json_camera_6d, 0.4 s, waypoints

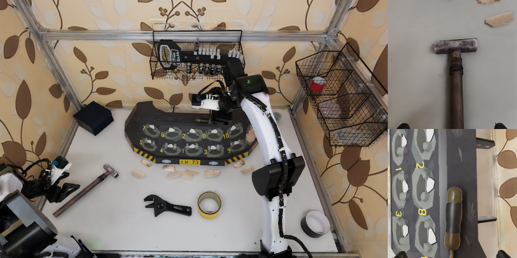R 66 -59 831, -42 23 88, 6 -96 28, 69. L -450 192 835, 45 2 89, 75 54 -39, 64. Camera 881, 0 -64 -77
{"right": {"position": [0.066, -0.059, 0.831], "rotation": [-0.906, -0.168, -0.388, 0.056, -0.958, 0.283], "gripper": 0.069}, "left": {"position": [-0.450, 0.192, 0.835], "rotation": [0.487, -0.842, -0.231, 0.749, 0.539, -0.387], "gripper": 0.064}}

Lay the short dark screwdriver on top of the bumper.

{"right": {"position": [0.065, -0.057, 0.835], "rotation": [-0.907, -0.170, -0.384, 0.055, -0.955, 0.292], "gripper": 0.070}, "left": {"position": [-0.450, 0.192, 0.835], "rotation": [0.487, -0.842, -0.231, 0.749, 0.539, -0.387], "gripper": 0.066}}
